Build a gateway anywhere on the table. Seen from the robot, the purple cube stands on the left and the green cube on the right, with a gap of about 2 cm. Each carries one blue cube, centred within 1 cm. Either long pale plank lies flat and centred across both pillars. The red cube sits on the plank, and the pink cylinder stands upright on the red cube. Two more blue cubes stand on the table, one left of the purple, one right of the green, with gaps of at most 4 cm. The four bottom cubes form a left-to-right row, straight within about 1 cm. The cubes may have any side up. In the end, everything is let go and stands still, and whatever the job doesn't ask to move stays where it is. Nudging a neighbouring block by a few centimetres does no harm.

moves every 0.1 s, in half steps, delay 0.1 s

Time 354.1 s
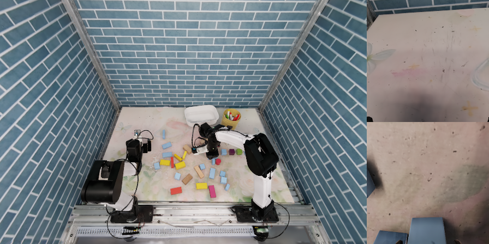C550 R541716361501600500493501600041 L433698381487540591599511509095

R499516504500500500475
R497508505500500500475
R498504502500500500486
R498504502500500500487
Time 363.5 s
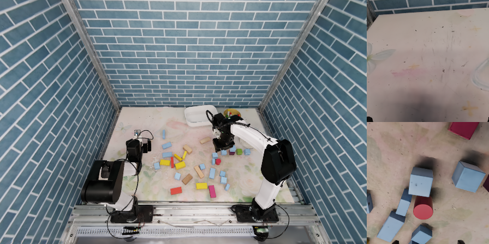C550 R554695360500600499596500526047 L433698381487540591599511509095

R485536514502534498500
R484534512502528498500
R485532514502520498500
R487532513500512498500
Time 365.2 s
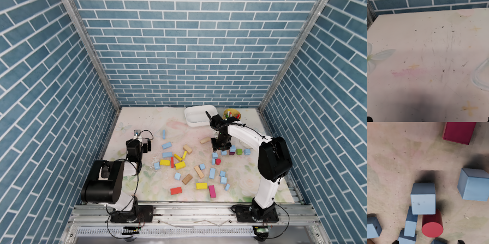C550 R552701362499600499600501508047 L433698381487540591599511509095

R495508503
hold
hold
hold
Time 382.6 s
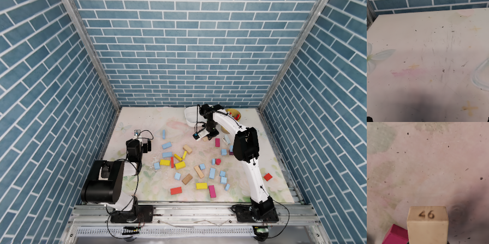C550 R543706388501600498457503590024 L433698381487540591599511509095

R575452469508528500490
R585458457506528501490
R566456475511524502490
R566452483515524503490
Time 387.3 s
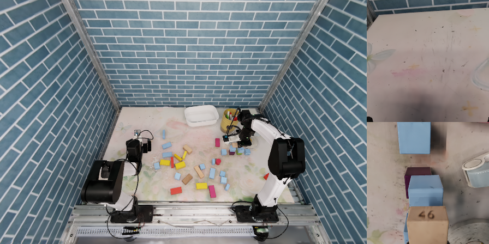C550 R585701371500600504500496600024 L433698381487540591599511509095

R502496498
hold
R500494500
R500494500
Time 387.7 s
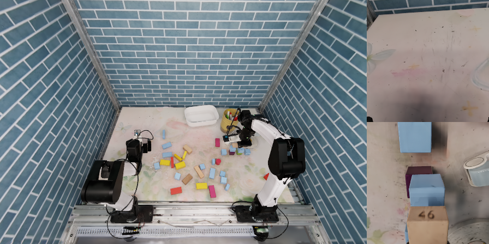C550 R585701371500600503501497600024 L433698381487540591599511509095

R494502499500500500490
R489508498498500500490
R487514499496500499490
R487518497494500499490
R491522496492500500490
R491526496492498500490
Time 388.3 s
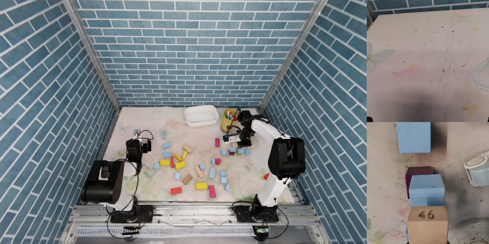C550 R585701371500600503503497600024 L433698381487540591599511509095

R491526496492496500520
R491522496492496500520
R491518496494496499514
R491518496494496499500
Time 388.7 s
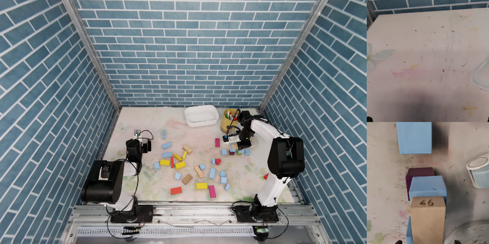C550 R585702371500600502503498600042 L433698381487540591599511509095

R491518498494496499500
R491518498494496499500
R491500496494496499500
R491482496494496499500
R492448493494502499500
R494420493496506499500
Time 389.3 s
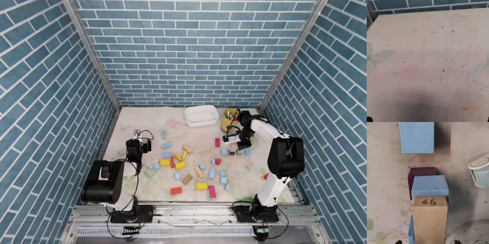C550 R585701370500600501503499600042 L433698381487540591599511509095

R511426467496520499500
R527442437494530499500
R528462432492528500500
R539482428492534500509
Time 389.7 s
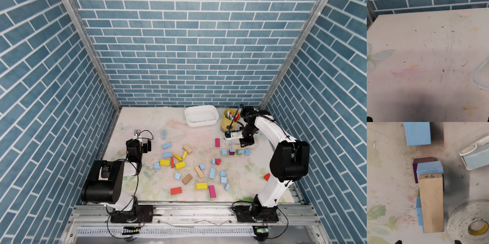C550 R588690366500600502514498599042 L433698381487540591599511509095

R543498427494536501509
R535504435494532501505
R538500440498534500500
R539498444500534500500
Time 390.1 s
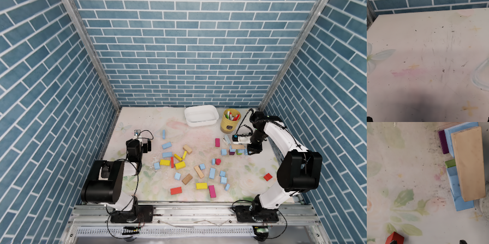C550 R594690355501600500531500595050 L433698381487540591599511509095

R533504448498530500500
R535502447500532500500
R539502444500534500500
R534504449500530500500
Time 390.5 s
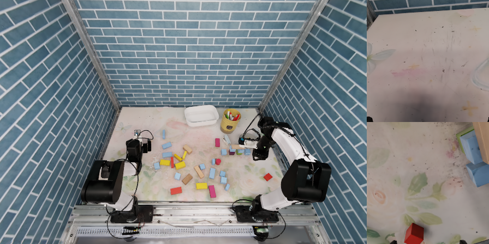C550 R601691345500600499548501588050 L433698381487540591599511509095

R538502449502532500500
R539504444500532500500
R534504449500528500500
R535504447500530502500
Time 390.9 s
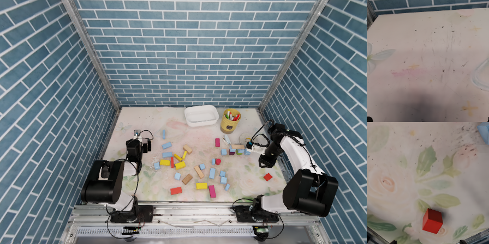C550 R607691337501600499562500578050 L433698381487540591599511509095

R538506442498532502500
R534508449498528502500
R531518464498526502500
R528528477498522502500
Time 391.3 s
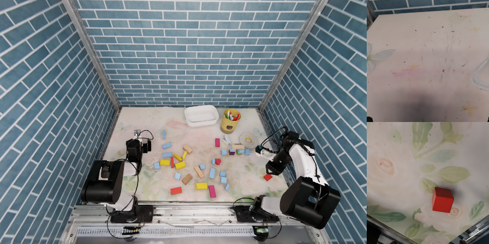C550 R614692329501600500575500566050 L433698381487540591599511509095

R531534483498522502500
R521524495500514500500
R514524509502510500500
R511526514500510500500
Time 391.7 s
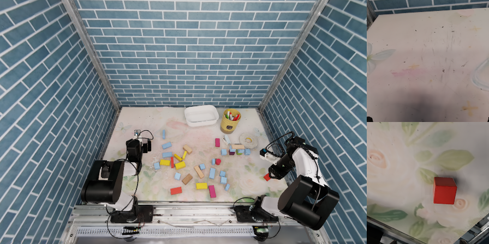C550 R618696325501600500582500557050 L433698381487540591599511509095

R511528514498510502500
R511526514498510502500
R511522512500510500500
R507522511500506500500
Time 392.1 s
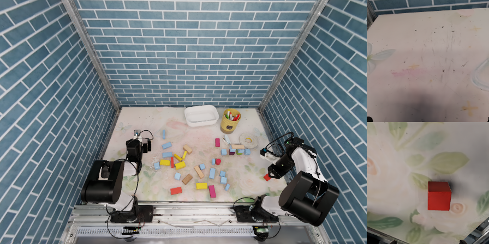C550 R619699327500600499585500553050 L433698381487540591599511509095

R507522511
R507522513
R506516509
R503512505
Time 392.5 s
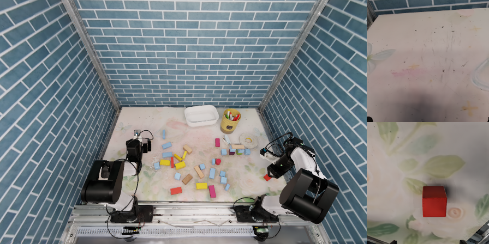C550 R620702328501600500586499551050 L433698381487540591599511509095

R501508504
R500508502
R500508500
R500508500
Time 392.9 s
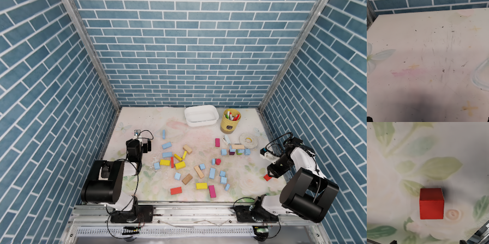C550 R621702329501600501586499551050 L433698381487540591599511509095

R500508500
R500508500
R500508500
R500506500
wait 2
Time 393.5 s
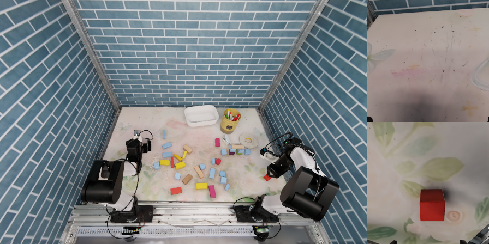C550 R621703329500600499586500551050 L433698381487540591599511509095

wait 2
R507520503500502500500
R514540507
R513556505500504500500
R514560507
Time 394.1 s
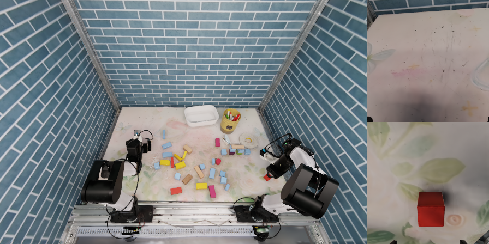C550 R621706328499600498587502550050 L433698381487540591599511509095

R510548508
R508538508505502497500
R506530509505500497500
R506528507
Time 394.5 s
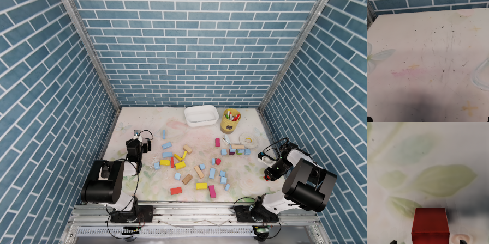C550 R622715328499600498587502549050 L433698381487540591599511509095

R505528505
R503526505
R503518505502500500464
R503508505502500500464
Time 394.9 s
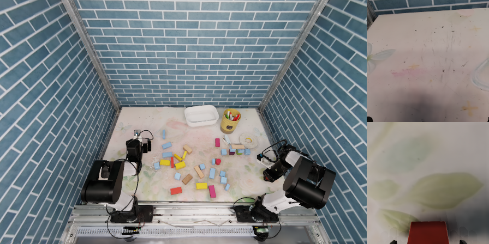C550 R622719328499600498587502549042 L433698381487540591599511509095

R501502504502500500481
R500502502502500500487
R500502502502500500487
R500502502502500500487
R500482502
R500464502
R500428502502494500490
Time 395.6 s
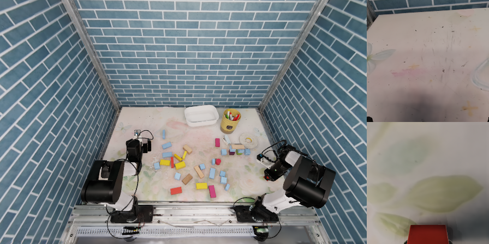C550 R622719328499600498587502549028 L433698381487540591599511509095

R501394506504490499490
R489380517504474499490
R473386516500460502490
R448414524495452505490
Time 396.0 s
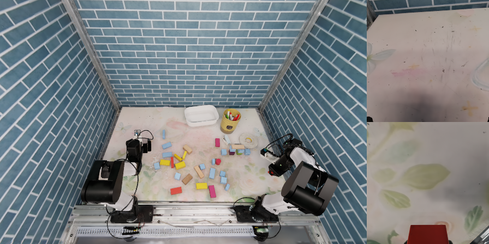C550 R624705332502600502585497553028 L433698381487540591599511509095

R432436534495448505490
R439456528495458505490
R442466535497460503490
R442472544497460503490
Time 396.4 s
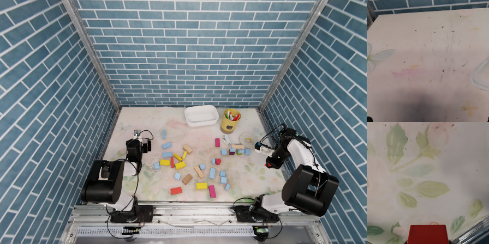C550 R616695339501600502570497572028 L433698381487540591599511509095

R448478544498462502490
R447476549500462500490
R446476551500460500490
R449476548500464500490
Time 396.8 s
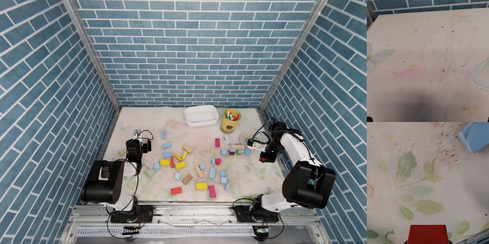C550 R608693347500600503554498584028 L433698381487540591599511509095

R448476551500462500490
R445476549500460498490
R451476546500462498490
R447476549500460498490
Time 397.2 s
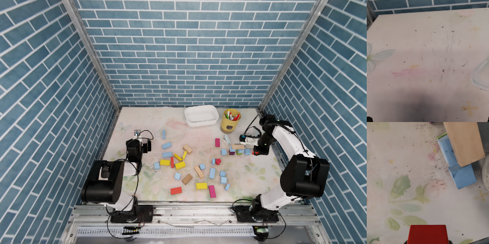C550 R599690357500600504538496593028 L433698381487540591599511509095

R449476548500458498490
R454478543500462498490
R452486541500462498490
R457494536497464497490
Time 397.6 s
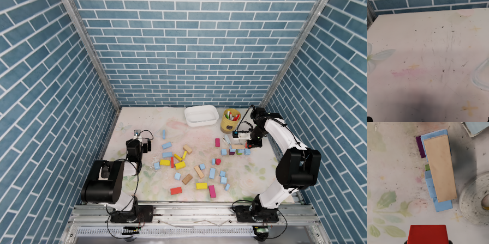C550 R593688364500600505523495597028 L433698381487540591599511509095

R457498536497466497490
R468498523499474496490
R480506513500480498490
R487510507500484498490
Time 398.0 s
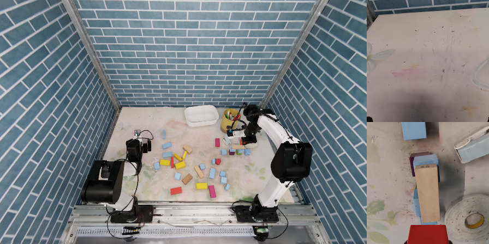C550 R587689369499600504510496599028 L433698381487540591599511509095

R488516509500486498490
R488522509500486498490
R487522505500486498490
R490522502500488498490
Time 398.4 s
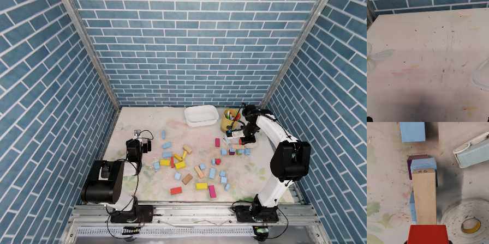C550 R587691371499600505505495600028 L433698381487540591599511509095

R490520502500490498490
R490520502500492498490
R492516502500494498490
R492512500500494498490
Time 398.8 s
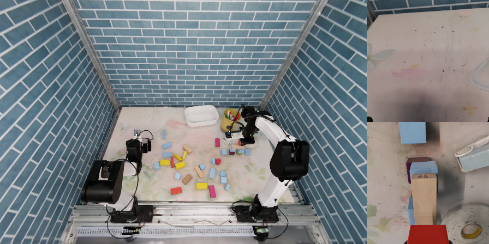C550 R587694371499600505504495600028 L433698381487540591599511509095

R492508500500494498490
R492504500500494498490
R492504500500494498490
R493504497498494498490
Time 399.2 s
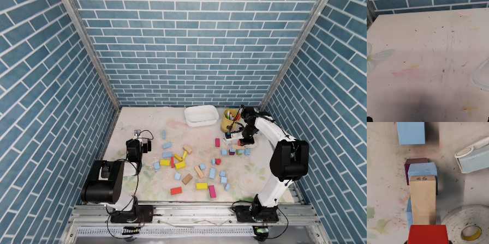C550 R587695371499600506504494600028 L433698381487540591599511509095

R493504497497494497490
R493502495497494497490
R493502495497494497490
R493502497498494498490
R493502497498494498490
R493502497498494498490
R493502497498494498490
R493502497498494498490
R493502497498494498490
R495500497
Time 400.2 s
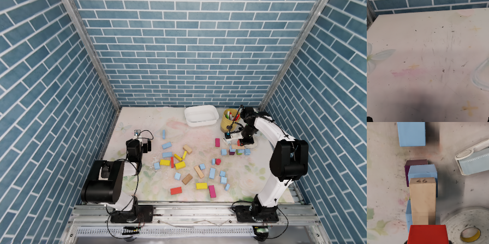C550 R586695371499600505503495600028 L433698381487540591599511509095

hold
hold
hold
hold
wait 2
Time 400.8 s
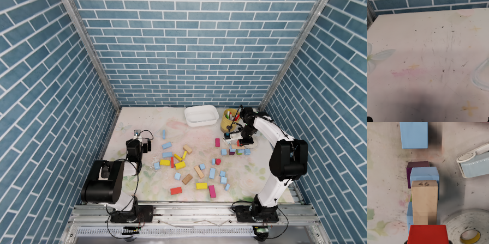C550 R585695371499600505501495600028 L433698381487540591599511509095

hold
hold
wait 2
R498506502498500498490
R498516500496500499490
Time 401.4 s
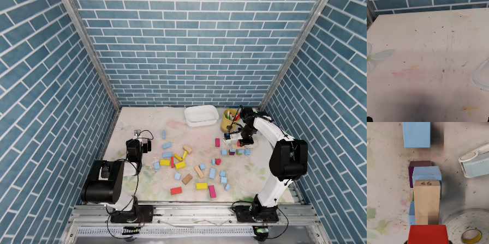C550 R585695371500600504501496600028 L433698381487540591599511509095

R496524499494500499490
R498528498492502500490
R500526498492502500490
R500524498494502499490
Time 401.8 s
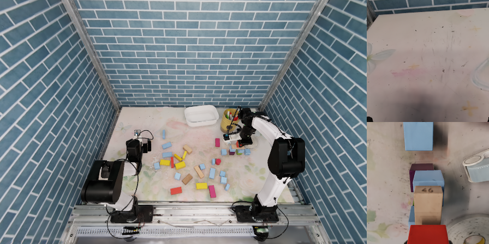C550 R585699370500600500500500600028 L433698381487540591599511509095

R500514498496502499520
R500506500498502500519
R500504500500502500514
hold
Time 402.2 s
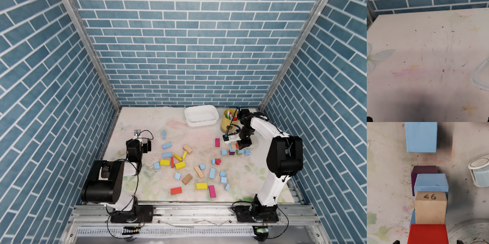C550 R585700370501600498500502600046 L433698381487540591599511509095

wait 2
R500486500
R500470500
R495434495
R491408488
R469426464
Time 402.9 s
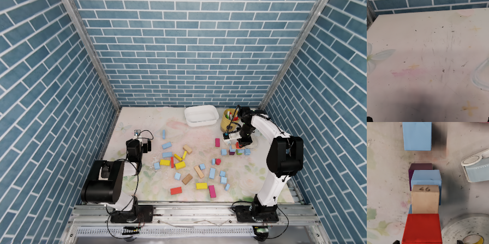C550 R584695372501600500500500600046 L433698381487540591599511509095

R451452437
R441474421494504499500
R439490419496506501505
R443500429500510500505
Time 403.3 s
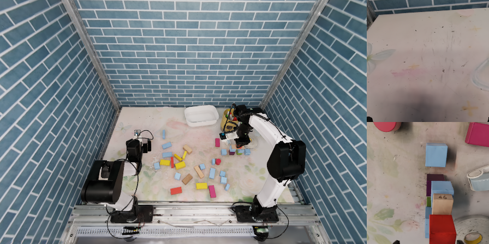C550 R576688365501600498497502600047 L433698381487540591599511509095

R444508433502510500500
R440510444504510501500
R440514450507512503500
R448512458509512502500
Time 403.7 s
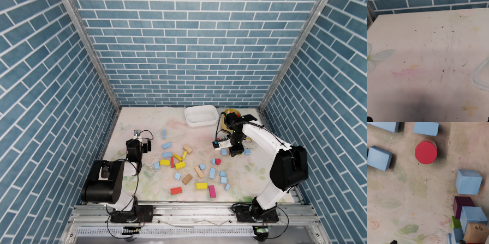C550 R566691353502600495496505600050 L433698381487540591599511509095

R454520475509512502500
R461526492509512504500
R467530501509512504500
R479522505507510503500
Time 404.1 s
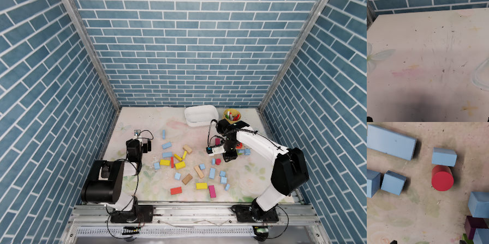C550 R558695348502600497498503600050 L433698381487540591599511509095

R484522510505508503500
R489524515504506501500
R491528514
R492528510
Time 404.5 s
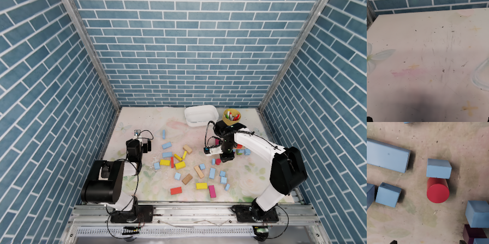C550 R555698350502600499499501600050 L433698381487540591599511509095

R493524508
R495522507
R495522507
R495522507
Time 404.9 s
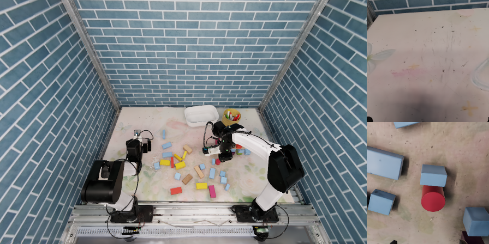C550 R554700351501600500499500600050 L433698381487540591599511509095

R497518505
R498514502
R500510500
R502508498
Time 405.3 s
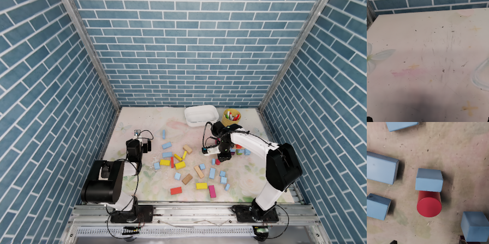C550 R554702352501600500499500600050 L433698381487540591599511509095

R502508498
R502508498
R501508496
R501508496
R502508498
R503508497
R503508497
R503508497
R503508497
R503508497
R502506498
hold
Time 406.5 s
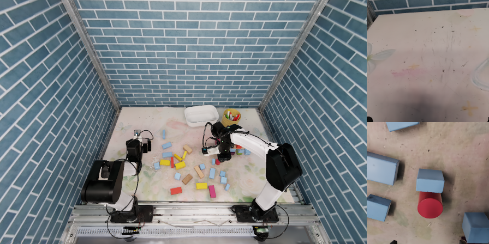C550 R554702352502600499500501600050 L433698381487540591599511509095

hold
hold
R502520508
R501540514
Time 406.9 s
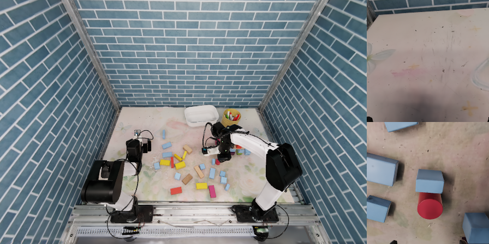C550 R554703352501600500501500600050 L433698381487540591599511509095

R503558516
R503562514
R503550512
R503538514
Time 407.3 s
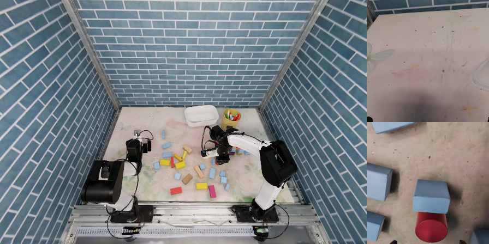C550 R554712351503600497501503600050 L433698381487540591599511509095

R503530514505500503500
R503528512
R502528510
R504526509
